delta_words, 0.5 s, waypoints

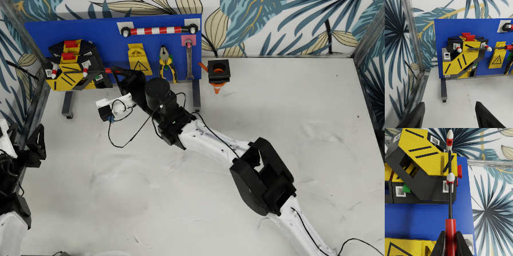R -218 622 509, -73 -7 68, 0 -100 -9, 13. L -422 634 345, 6 10 99, 100 0 -6, 62. Camera 861, -2 88 48, 100 2 0

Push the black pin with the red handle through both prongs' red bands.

R left 11 down 2 tipaway 1 ccw 1 close 13 L right 0 tipaway 0
